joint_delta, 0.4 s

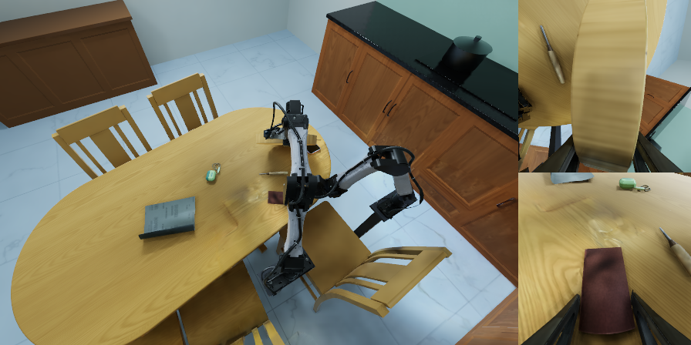R joints 58 124 60 28 4 1, 287 133 15, 48 66 -58, 82 -58 3, 67. L joints -30 127 137 -71 3 -89, 450 38 231, 40 -28 -87, 75 -45 49, 52. Camera -84 501 1007, 48 -27 -84, -49 -87 0

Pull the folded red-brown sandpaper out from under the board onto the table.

R504497498501489504494 L498499517524475489496
